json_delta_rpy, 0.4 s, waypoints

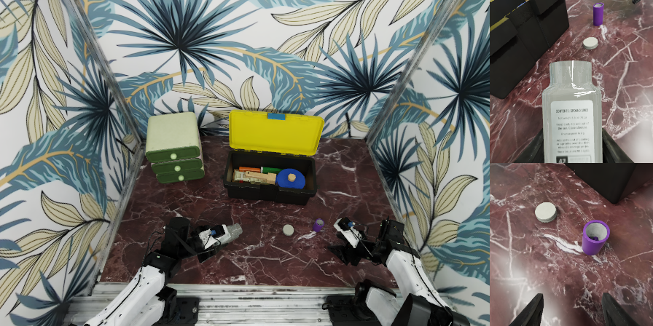R 195 -266 62, 47 55 -69, 72 -69 -7, 57. L 200 137 97, 42 -74 -53, -90 -39 -18, 45. Camera -102 68 904, 61 -2 -79, -1 -100 1

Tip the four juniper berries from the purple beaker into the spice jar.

{"right": {"position": {"x": 21.5, "y": -4.1, "z": 2.3}, "rotation": {"roll": 9.5, "pitch": -14.6, "yaw": 2.4}, "grip": 0.63}, "left": {"rotation": {"roll": 0.0, "pitch": -0.1, "yaw": 0.0}, "grip": 0.00}}
